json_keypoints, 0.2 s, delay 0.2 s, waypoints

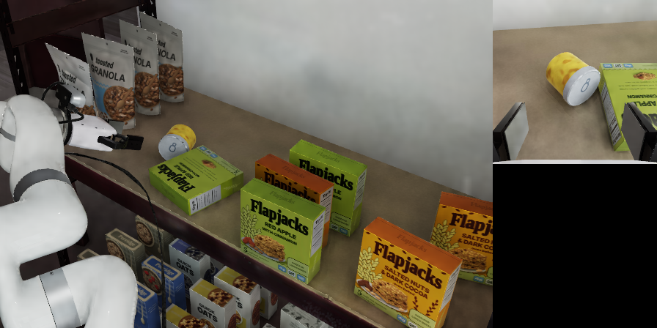R 482 523 100, 86 -28 -43, -28 -96 6, 87. Camera -213 -326 744, 66 50 -56, 60 -80 0
{"arm": {"points": [378.7, 555.9, 151.6, 497.1, 574.0, 97.3, 467.0, 471.1, 103.6]}}

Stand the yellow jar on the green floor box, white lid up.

{"arm": {"points": [375.4, 559.2, 148.7, 495.6, 574.4, 97.1, 461.7, 471.4, 101.9]}}
